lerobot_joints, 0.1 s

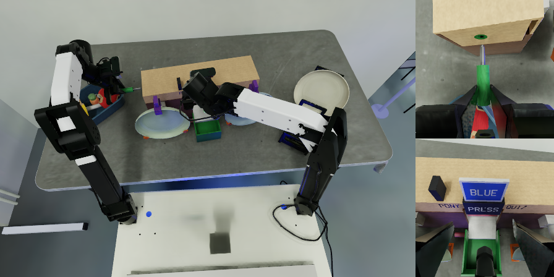R joints 56 102 92 -42 34 35, 347 22 205, 73 10 -67, 14 -99 0, 82. L joints 13 112 106 -70 24 95, 430 329 151, 28 -35 -90, -96 -12 -25, 17. Camera -150 31 819, 47 -1 -88, -5 -100 -1
{"right_j1.pos": 56.0, "right_j2.pos": 102.3, "right_j3.pos": 92.4, "right_j4.pos": -42.0, "right_j5.pos": 34.0, "right_j6.pos": 35.1, "right_grip.pos": 93, "left_j1.pos": 12.8, "left_j2.pos": 112.2, "left_j3.pos": 106.4, "left_j4.pos": -69.8, "left_j5.pos": 23.9, "left_j6.pos": 95.3, "left_grip.pos": 20}

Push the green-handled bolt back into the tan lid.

{"right_j1.pos": 56.0, "right_j2.pos": 102.3, "right_j3.pos": 92.4, "right_j4.pos": -42.0, "right_j5.pos": 34.0, "right_j6.pos": 35.1, "right_grip.pos": 94, "left_j1.pos": 12.9, "left_j2.pos": 112.1, "left_j3.pos": 106.9, "left_j4.pos": -70.0, "left_j5.pos": 24.0, "left_j6.pos": 95.0, "left_grip.pos": 0}
